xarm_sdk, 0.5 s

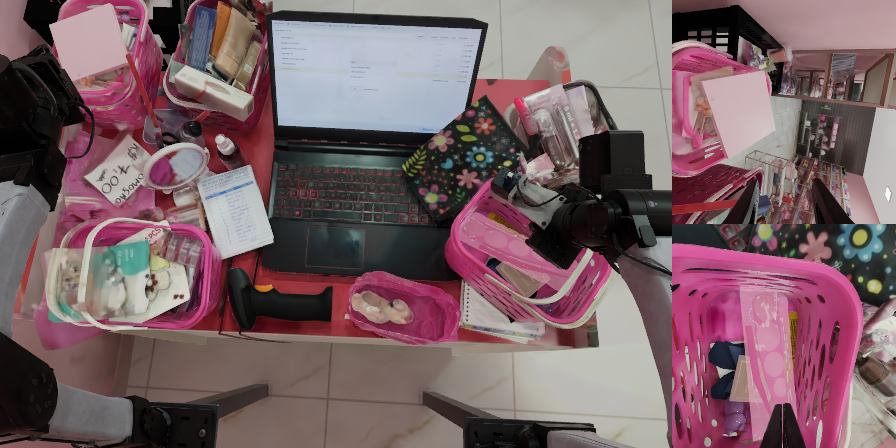R 329 -288 165, 22 9 -97, 81 -57 13, 3. L 531 446 262, 88 29 -37, 36 10 93, 40. Camera 125 -13 860, 28 4 -96, 4 -100 -3
right.set_servo_cartesian([328.6, -288.2, 164.7, 172.1, -11.5, 56.4])
right.set_gripper_position(26)
left.set_servo_cartesian([530.6, 446.1, 261.7, 111.7, -1.0, 107.9])
left.set_gripper_position(356)

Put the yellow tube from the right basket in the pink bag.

right.set_servo_cartesian([336.6, -314.9, 123.8, 159.5, -8.1, 54.8])
right.set_gripper_position(18)
left.set_servo_cartesian([530.6, 446.1, 261.6, 111.9, -1.0, 107.9])
left.set_gripper_position(362)
